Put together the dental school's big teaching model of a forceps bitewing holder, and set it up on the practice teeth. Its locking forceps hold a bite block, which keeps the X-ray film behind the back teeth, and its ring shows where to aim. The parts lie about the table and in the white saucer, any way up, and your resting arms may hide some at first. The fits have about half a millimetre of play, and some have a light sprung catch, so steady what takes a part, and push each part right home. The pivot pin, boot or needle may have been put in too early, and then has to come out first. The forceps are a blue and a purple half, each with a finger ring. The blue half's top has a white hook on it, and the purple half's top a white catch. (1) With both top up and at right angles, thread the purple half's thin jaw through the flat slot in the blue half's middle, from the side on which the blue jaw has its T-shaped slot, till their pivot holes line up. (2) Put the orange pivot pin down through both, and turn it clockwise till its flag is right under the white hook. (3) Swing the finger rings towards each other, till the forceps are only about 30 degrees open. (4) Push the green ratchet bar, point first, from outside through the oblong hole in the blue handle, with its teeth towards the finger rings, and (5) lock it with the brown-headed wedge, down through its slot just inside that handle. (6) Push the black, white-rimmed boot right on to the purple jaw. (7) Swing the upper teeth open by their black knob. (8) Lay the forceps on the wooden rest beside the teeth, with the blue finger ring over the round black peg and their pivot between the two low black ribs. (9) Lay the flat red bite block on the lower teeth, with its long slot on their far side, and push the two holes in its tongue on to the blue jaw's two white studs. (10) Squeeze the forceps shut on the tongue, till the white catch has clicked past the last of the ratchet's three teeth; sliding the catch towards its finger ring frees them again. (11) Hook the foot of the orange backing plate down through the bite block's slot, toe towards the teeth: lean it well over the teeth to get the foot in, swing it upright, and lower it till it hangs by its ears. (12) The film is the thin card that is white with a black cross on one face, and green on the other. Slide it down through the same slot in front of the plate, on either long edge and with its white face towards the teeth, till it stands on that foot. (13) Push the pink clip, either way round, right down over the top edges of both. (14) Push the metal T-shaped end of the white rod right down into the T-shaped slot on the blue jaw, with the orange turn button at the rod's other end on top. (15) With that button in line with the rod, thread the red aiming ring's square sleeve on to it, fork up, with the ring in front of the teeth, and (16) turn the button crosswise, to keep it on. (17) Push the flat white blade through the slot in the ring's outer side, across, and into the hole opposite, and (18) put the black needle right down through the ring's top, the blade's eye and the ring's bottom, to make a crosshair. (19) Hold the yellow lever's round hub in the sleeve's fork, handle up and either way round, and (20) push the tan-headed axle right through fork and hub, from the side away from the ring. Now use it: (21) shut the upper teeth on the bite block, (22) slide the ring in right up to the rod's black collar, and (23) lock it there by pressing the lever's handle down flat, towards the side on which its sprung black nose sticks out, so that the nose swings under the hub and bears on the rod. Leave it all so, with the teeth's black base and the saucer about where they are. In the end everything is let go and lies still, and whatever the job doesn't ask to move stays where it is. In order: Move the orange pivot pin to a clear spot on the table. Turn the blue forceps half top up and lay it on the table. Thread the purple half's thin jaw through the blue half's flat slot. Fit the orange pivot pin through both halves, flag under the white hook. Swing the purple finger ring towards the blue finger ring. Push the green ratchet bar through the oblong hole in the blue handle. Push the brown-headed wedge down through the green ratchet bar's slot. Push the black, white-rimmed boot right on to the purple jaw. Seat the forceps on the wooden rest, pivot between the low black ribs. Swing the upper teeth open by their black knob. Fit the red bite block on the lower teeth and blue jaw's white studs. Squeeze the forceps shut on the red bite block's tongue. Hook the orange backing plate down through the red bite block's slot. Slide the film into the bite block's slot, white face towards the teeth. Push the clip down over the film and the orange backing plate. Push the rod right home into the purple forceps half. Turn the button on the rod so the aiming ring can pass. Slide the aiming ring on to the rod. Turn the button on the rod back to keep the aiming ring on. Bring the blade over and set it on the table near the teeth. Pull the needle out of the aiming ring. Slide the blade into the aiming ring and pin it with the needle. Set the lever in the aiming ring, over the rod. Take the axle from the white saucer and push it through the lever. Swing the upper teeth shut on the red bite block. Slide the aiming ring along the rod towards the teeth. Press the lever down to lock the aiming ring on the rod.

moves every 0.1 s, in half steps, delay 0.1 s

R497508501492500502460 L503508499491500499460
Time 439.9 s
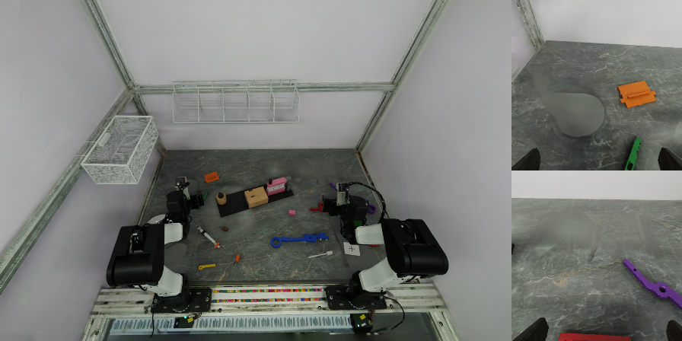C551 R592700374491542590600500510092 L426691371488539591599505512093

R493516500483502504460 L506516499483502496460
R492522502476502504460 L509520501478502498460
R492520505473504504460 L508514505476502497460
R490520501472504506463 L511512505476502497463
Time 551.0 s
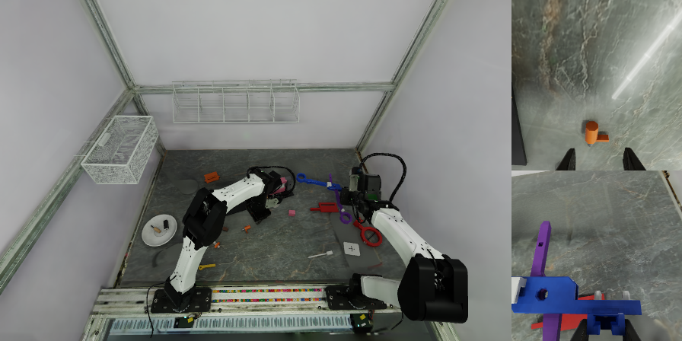C551 R598682367505571570599504489026 L499697352489599492545498411038

L467518488489510528500
L469516485488508526500
L473514483487504520500
L476512482486502517500
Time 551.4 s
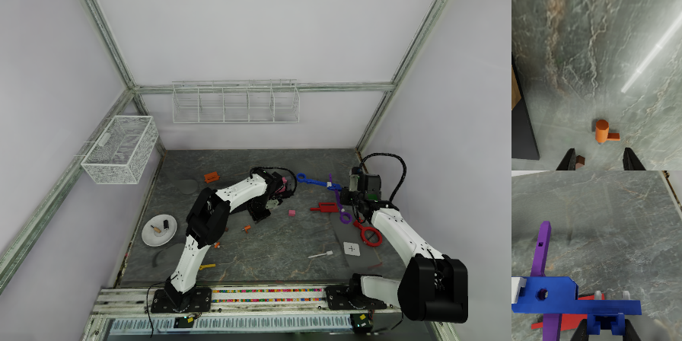C551 R598682367505571570599504489026 L498698353482598494541502409038

L477512480485500516500
L480512480486498515500
L480512480486498515500
L480510480487498513500
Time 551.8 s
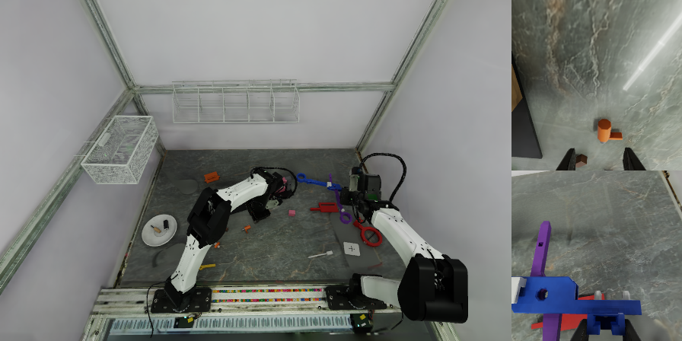C551 R598682367505571570599504489026 L498699353480598492540501408038

L485504483489498510500
L490498489494498506500
L494496494
L497498498
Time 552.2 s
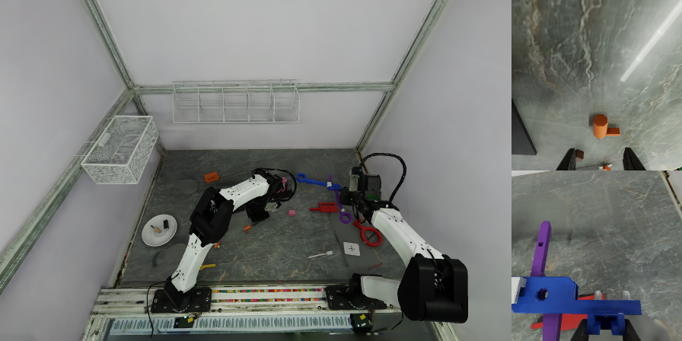C551 R598682367505571570599504489026 L496700351476596488540499408038

hold
hold
hold
L499518502501502498500
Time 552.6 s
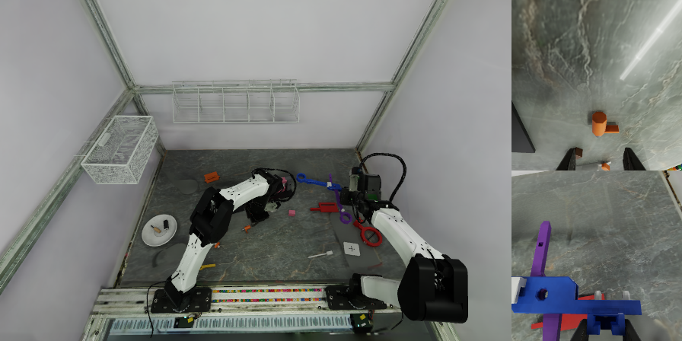C551 R598682367505571570599504489026 L496700351475596487540498409038

L498532503
L496542502501504498500
L498540503502506497500
L496536502
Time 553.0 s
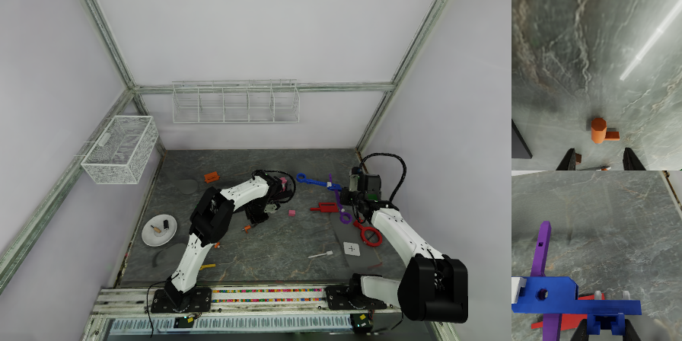C551 R598682367505571570599504489026 L495703350475596487540498408038

L496532502501504498500
L494528501
L496526502
L493522500
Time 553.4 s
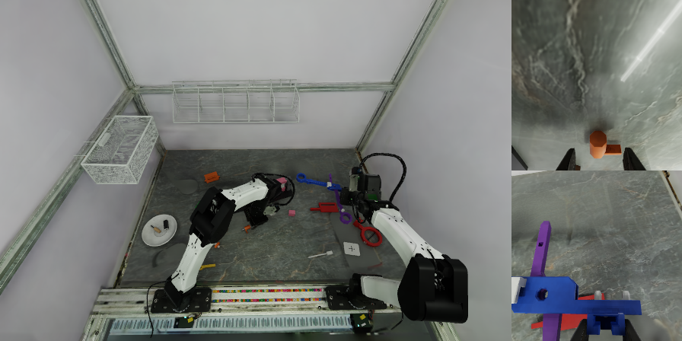C551 R598682367505571570599504489026 L495707350476596488540498408038

L493522500
L491522499499504502500
L491520499
L493516500
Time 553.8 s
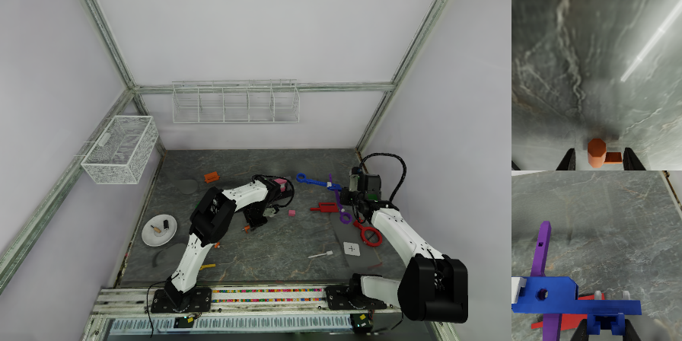C551 R598682367505571570599504489026 L495708349475596488539498408038

L493516500
L493516500
L494514498
L493512500
L496506502
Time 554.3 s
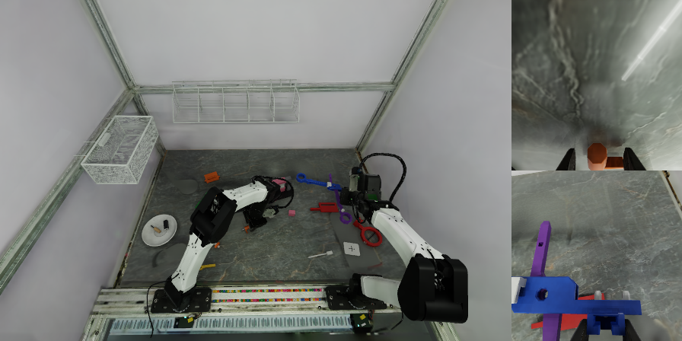C551 R598682367505571570599504489026 L494709349474596488538498408038

L498502503
hold
hold
hold
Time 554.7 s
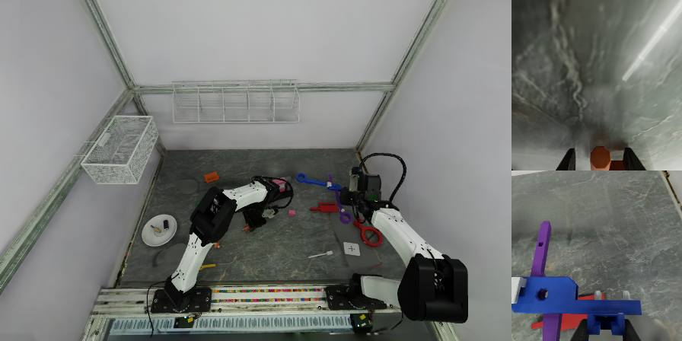C551 R598682367505571570599504489026 L494710349475596488538498407038

hold
L499500497500498500469
L499500497500498500469
L501500498500498500484
L501500498500500500493
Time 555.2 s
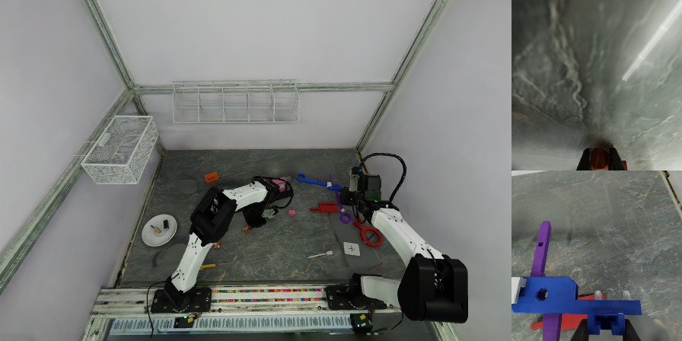C551 R598682367505571570599504489026 L494710349475596488538498407014

L501500498500500500493
L501500498500500500493
R489502495500488500490 L504486498502498497490
R479502489500476500490 L508472498502498494490
R469504485500466500490 L511458498503496492490
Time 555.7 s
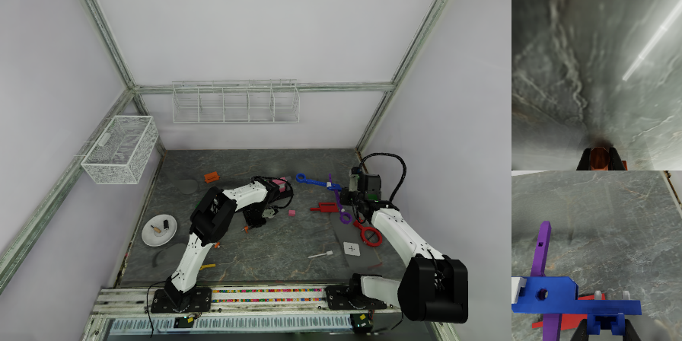C551 R597681367502570571600504493026 L494710349474596488538498407014

R465512480497460501490 L514444500506496490490
R468522475494462498490 L523436498512494481490
R473530471493466500490 L533428500517494473490
R477532469493470500490 L538428500521492468490
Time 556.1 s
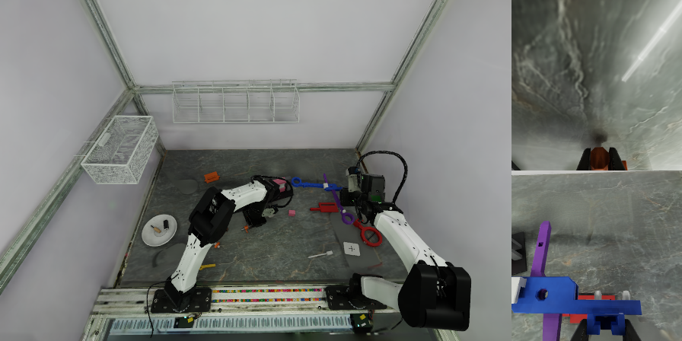C551 R594679367492569572600504508026 L494707349477597489539499408014

R479530470493472500490 L543436499523494465490
R469528466493464500490 L550438492526494460490
R461530461494454501490 L556434486529492455490
R455534455494448501490 L562426488533490448490
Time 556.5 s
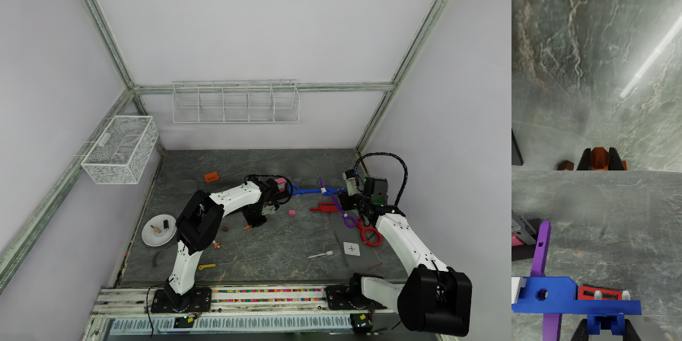C551 R591680364481569570597503524026 L496700345491600499543503410014

R452536453492444502490 L571422493538490444490
R448536452492442502490 L573426497538490441490
R446534451493442503490 L575428498539490439490
R445536453493442503490 L577428502539490439490
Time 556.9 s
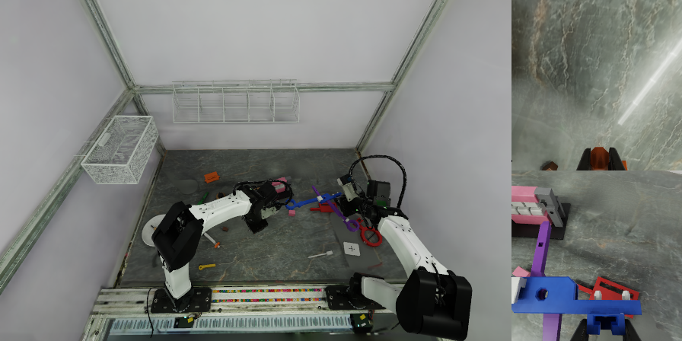C551 R586681360465569563588501548026 L499693340511598514547507412014

R443538452493442503490 L579424503540488438490
R443542452491442503490 L582420505541488436490
R442544449491442503490 L581418507541488436490
R448538455490450505490 L573420511538490441490
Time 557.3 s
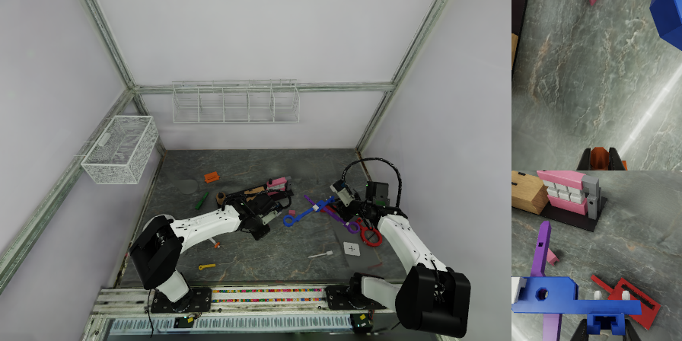C551 R581684356451570552573499569026 L505690335532591528552508415014

R454532461491458506490 L566422519535490446490
R458526466491464506490 L558424521533490452490
R458522469493466507490 L555426518531490456490
R449526468491460506490 L560422510534492451490
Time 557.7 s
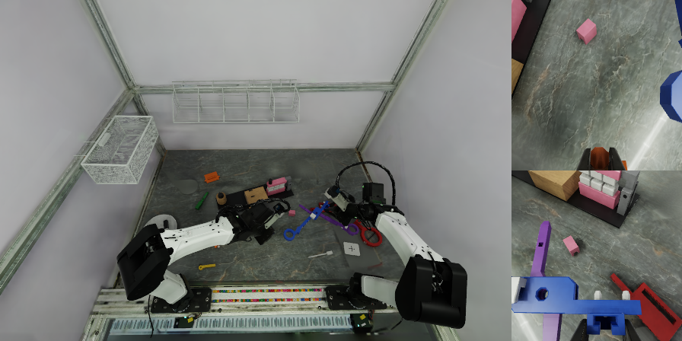C551 R576687354444571543560499580026 L509688333544581539556508418014

R442532465491454506490 L565416506538492444490
R429542466491452506490 L565426499538492444490
R423548468491452506490 L566430497536492444490
R426550471490460508490 L566424509535492446490
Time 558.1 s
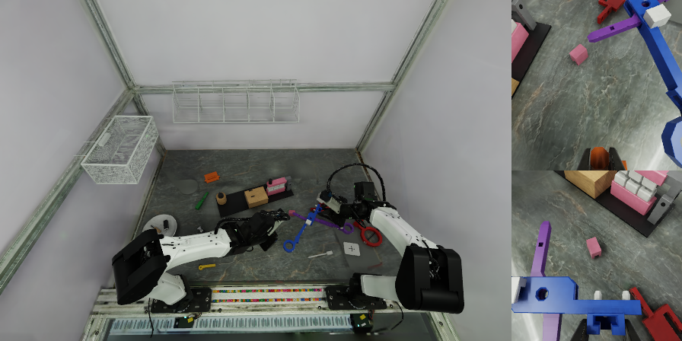C551 R568692352437572530541499591026 L514689329555569548558509419014

R432552476490470508490 L565416518533490445490
R437552479490476508490 L563412524532490447490
R440554476488480507490 L560420522531490448490
R458548473486486507490 L571434522532492447490
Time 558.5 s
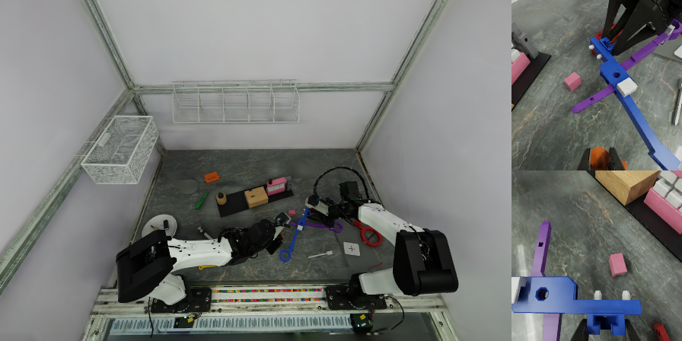C551 R558697353433571520527498596026 L521687329563553556562509422014

R477536473484494506490 L580442523531492444490
R492524476485498505490 L570442521528492449490
R494522472484500506490 L555444521524494456490
R495524471482500505490 L543440523519496462490
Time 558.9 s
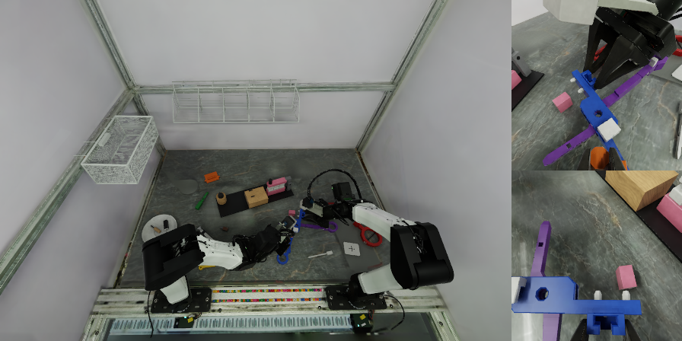C551 R555699353432571519524497597026 L529691331568541561564508424014

R495524471482500505490 L538450522515496469490
R496522473483498504490 L534458517512498474490
R497514479488500504490 L534456517511498476490
R496506483491498503490 L531450518512498477490
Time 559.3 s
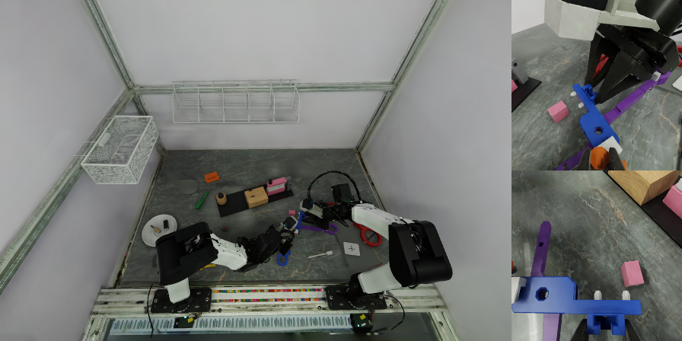C551 R556702351432572516525501597026 L531694332569537563565507424014

R495500485494498506490 L531450518511498479490
R494496494 L528454516510498480490
R495496497 L531460515509500482490
R496494500 L534464514509500482490
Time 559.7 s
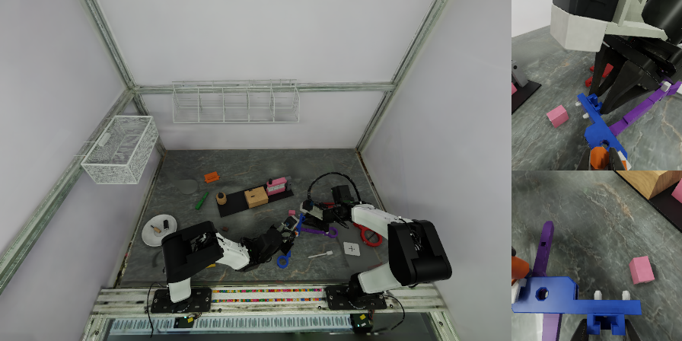C551 R556703350432572514525504597026 L532694333568534565567507426014

R496494500 L531464511508502484490
R494494498 L529462507508504484490
R492492497 L526462505507504485490
R492494497 L527462503505504484490
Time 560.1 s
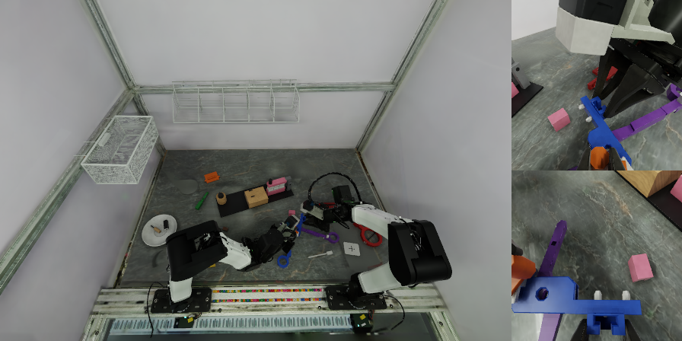C551 R556703350432572515525504597026 L533694334568533566568507427014

R492494497 L527462503505504484490
R492494497 L527462503507504485490
R492494497 L525462502506506487490
R494494498 L523464498504506486490
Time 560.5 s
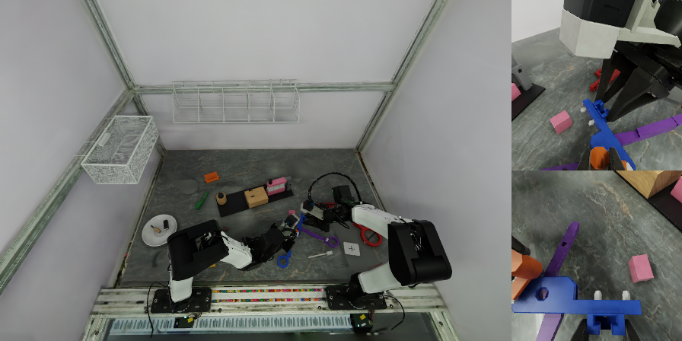C551 R556703350432572515525504597026 L533694336567532567569507428014

R494494498 L520466494504506486490
R494496498 L520466494504506486490
R494496498 L520466494503506488490
R494496498 L520466494503506488490
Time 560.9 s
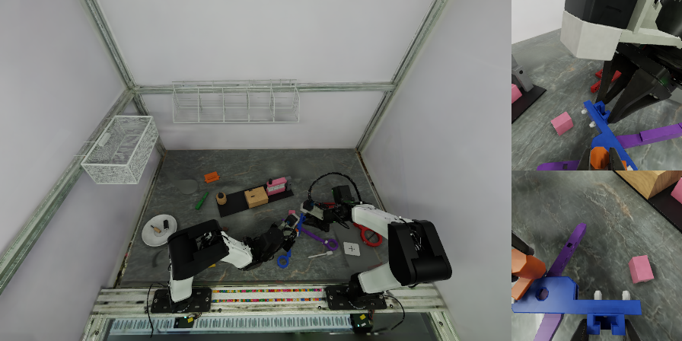C551 R556703350431571515525504597026 L534694336567532567569508428014

R494496498 L520466494503506488490
R494496498 L520468494503506488490
R494496498 L520468494503506488490
R494496498 L520466494501506487490
R494496498 L520468494501506487490
R494496498 L520468494501506487490
R494496498 L526474493504508483490
R495496497 L530482493505510482490
R495496497 L530482493505512482490
R491494496 L529486492503512485490
R487492494498496503490 L526490488500512488490
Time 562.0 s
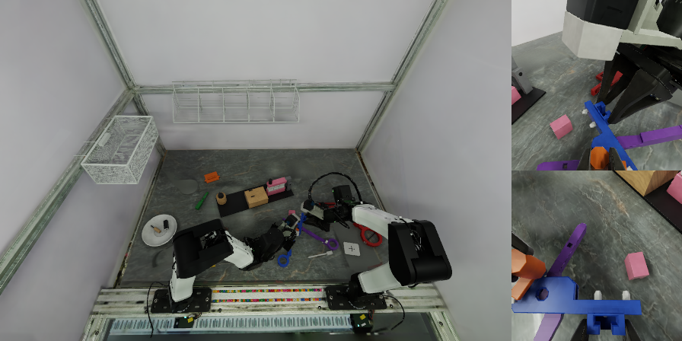C551 R557703351433572517526502597026 L534695337567529568569507428014

R487492491497496505490 L529494485499514490490
R487492491497496505490 L529496485499514490490
R485490490497496508490 L527500484498514492490
R483490489497494508490 L527504484497514493490
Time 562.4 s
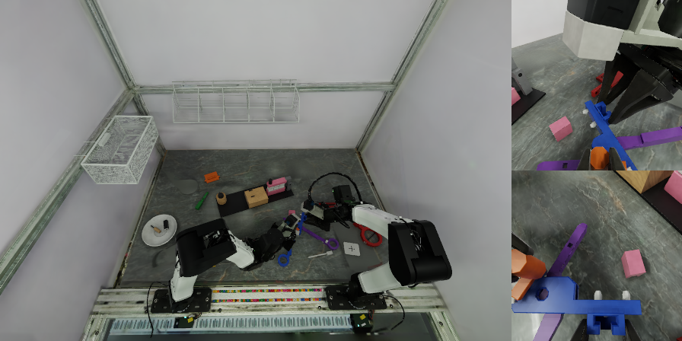C551 R558703351434574517527501596026 L535696337568527568570507429014

R480488490496494509490 L525502483497514493490
R481488488496494509490 L524502482498514496490
R480488487495494511490 L522500481498514496490
R479486489495494511490 L522500481498514496490
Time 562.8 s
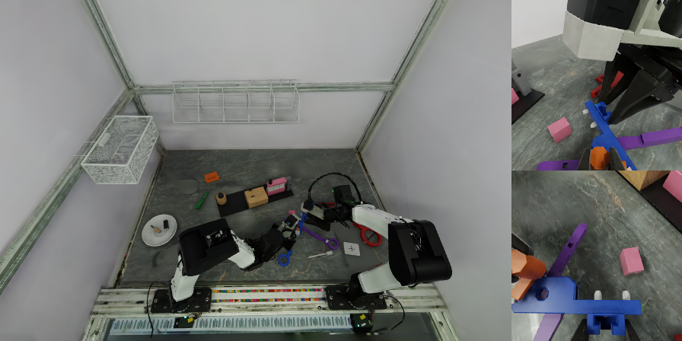C551 R558704351435574518527501596026 L535696337568527569570506429014

R480486487495494511490 L522500481498514496490
R479486489495494511490 L522500481498514496490
R477486488495494511490 L522500481498514496490
R477486488495494511490 L522500481498514496490
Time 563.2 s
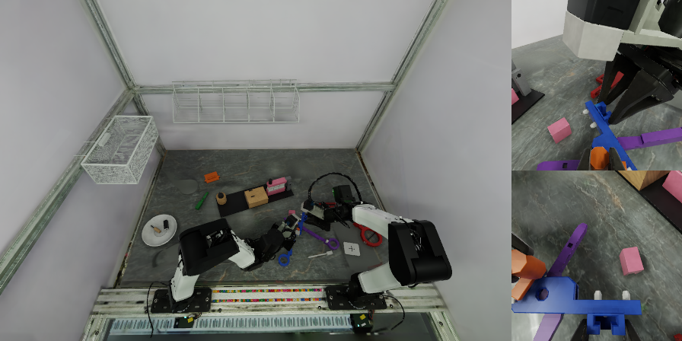C551 R558704351435574518527500596026 L535696338568526569570506429014

R477486488495494511490 L522500481497514498490
R477486488495494511490 L522500481497514498490
R477486488495494511490 L522500481497514498490
R477486488495494511490 L522500481497514498490
R477486488495494511490 L522498481497514498490
R477486488495494511490 L520494480496514500490
R477486488495494511490 L517490480493514503490
R477486488495494511490 L520472480496514500490
R477486488495494511490 L520452480498514496490
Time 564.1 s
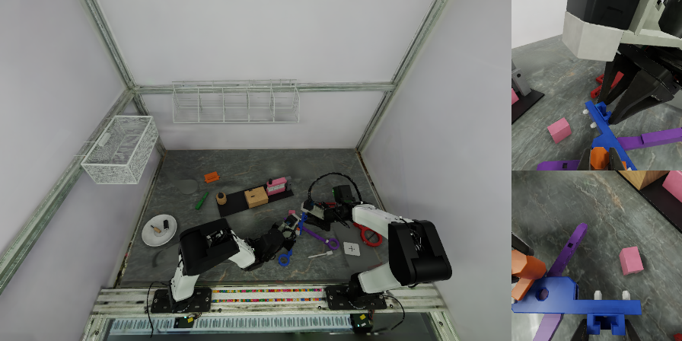C551 R558704351435574518527500596026 L535696338568528568570507429014

R477486488495494511490 L520454480497514493490
R479486489495494511490 L520456480498514492490
R482488491496496509490 L522458484499514490490
R482488491496496509490 L522458484500514488490
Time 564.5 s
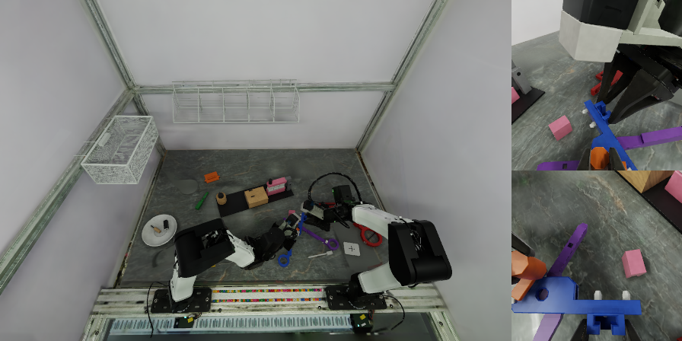C551 R557703351434573517526501596026 L535696337567531568569508428014

R482488491496496509490 L522458484500512488490
R484488492496496509490 L522458484501512487490
R482488491496496509490 L522458484501512487490
R482488491496496509490 L522458484501512487490
R482488491496496509490 L522458484501512487490
R482488491496496509490 L522458484501512487490
R484488492496496509490 L522458484501512487490
R484488492496496509490 L522458484501512487490
R482488491496496509490 L522458484501512487490
R482488491496496509490 L500500500500500500490
R484488492496496509490
R484488492496496509490
R484488492496496509490
R484488492496496509490 L491500496
R482488491496496509490 L480502494498502503490
R484488492496496509490 L478492493497500505490
R484488492496496509490 L475484491496500507490
